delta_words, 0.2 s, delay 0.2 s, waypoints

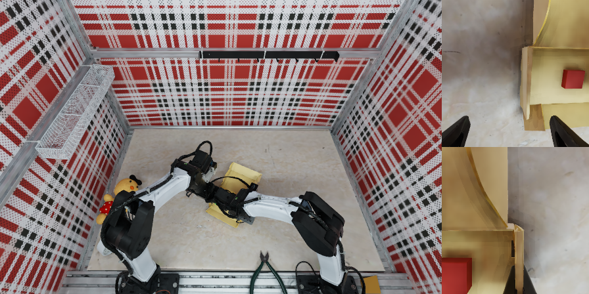R 103 884 356, 22 91 35, 88 -3 -48, 5. L -65 828 414, 21 96 17, 87 -11 -49, 86. Camera 911, 0 78 62, 100 0 0

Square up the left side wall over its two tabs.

R tipleft 1 close 5 L left 2 down 12 near 30 tipnear 4 tipright 5 open 1
